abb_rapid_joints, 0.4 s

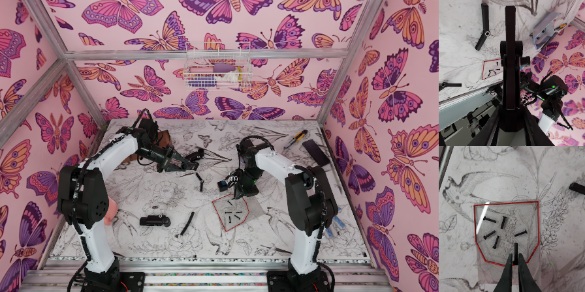R joints 22 108 78 -62 -24 -89, 286 -116 65, -20 36 -91, 93 36 -6, 7. L joints -13 113 93 -61 56 -54, 360 82 168, -10 -83 -54, 63 -47 61, 30. Camera -116 -51 884, 62 0 -78, 0 -100 -1
T_ROB_R: MoveAbsJ [22.4,108.1,77.7,-61.7,-23.9,-89.0], vmax, fine, tool0;
T_ROB_R: g_MoveTo 6.7;
T_ROB_L: MoveAbsJ [-12.7,112.8,93.1,-61.1,56.0,-53.8], vmax, fine, tool0;
T_ROB_L: g_MoveTo 30.0;

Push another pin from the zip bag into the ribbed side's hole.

T_ROB_R: MoveAbsJ [22.1,112.0,86.8,-67.3,-33.4,-72.3], vmax, fine, tool0;
T_ROB_R: g_MoveTo 0.0;
T_ROB_L: MoveAbsJ [-13.7,113.1,93.5,-60.0,54.4,-55.8], vmax, fine, tool0;
T_ROB_L: g_MoveTo 0.0;
